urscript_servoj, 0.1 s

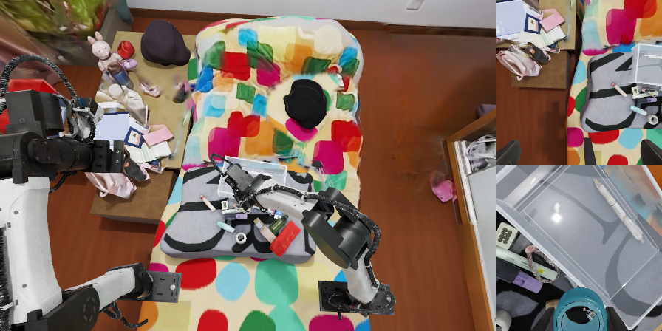R joints 51 126 80 -30 14 7, 313 11 144, 34 3 -94, 63 -75 21, 38. L joints 13 77 98 -84 6 11, 276 352 478, 45 -1 -89, -1 -100 0, 94. Camera 26 17 1016, 41 1 -91, 5 -100 1
servoj([0.8905, 2.1989, 1.4027, -0.5303, 0.2525, 0.1258]) # right
rq_move(153) # right
servoj([0.2184, 1.3521, 1.7151, -1.4705, 0.1079, 0.1980]) # left
rq_move(0) # left

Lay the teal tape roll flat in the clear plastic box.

servoj([0.8203, 2.3342, 1.5966, -0.6283, 0.0042, -0.3244]) # right
rq_move(181) # right
